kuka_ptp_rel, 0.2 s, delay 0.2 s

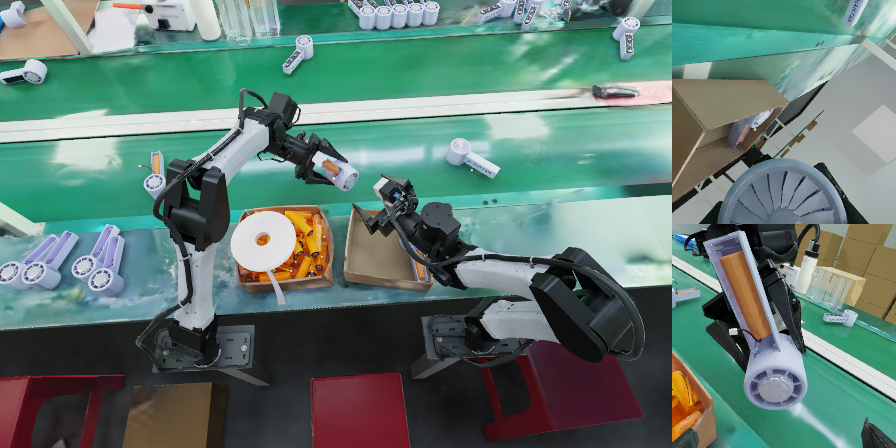R joints 37 72 17 49 -1 -13, 293 -82 193, 78 62 -9, 62 -75 23, 87. L joints -22 128 108 -55 62 -54, 380 -7 163, -22 -86 -46, 49 -51 71, 59. Camera -151 3 899, 46 0 -89, -4 -100 -2

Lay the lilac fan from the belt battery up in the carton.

R: PTP_REL {A1 0.00, A2 0.00, A3 -0.01, A4 0.01, A5 -0.05, A6 -0.02}
R: GRIP(88.0)
L: PTP_REL {A1 -0.02, A2 -0.36, A3 -0.19, A4 0.35, A5 0.13, A6 -0.15}
L: GRIP(17.7)
